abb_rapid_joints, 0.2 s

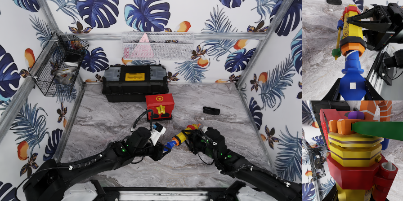R joints 34 58 21 10 -6 93, 263 -105 151, 68 58 -44, -41 -21 -89, 41. L joints -51 70 36 0 19 -26, 188 -8 160, 25 -80 -54, -65 -56 52, 35. Camera -122 54 900, 63 1 -78, 1 -100 0
T_ROB_R: MoveAbsJ [34.1,57.9,21.2,10.5,-5.6,93.3], vmax, fine, tool0;
T_ROB_R: g_MoveTo 40.9;
T_ROB_L: MoveAbsJ [-50.6,70.4,35.9,-0.2,18.7,-26.1], vmax, fine, tool0;
T_ROB_L: g_MoveTo 35.3;

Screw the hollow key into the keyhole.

T_ROB_R: MoveAbsJ [34.2,57.9,22.0,9.3,-4.9,93.1], vmax, fine, tool0;
T_ROB_R: g_MoveTo 0.0;
T_ROB_L: MoveAbsJ [-51.0,70.7,36.3,-0.3,17.7,-25.2], vmax, fine, tool0;
T_ROB_L: g_MoveTo 0.0;
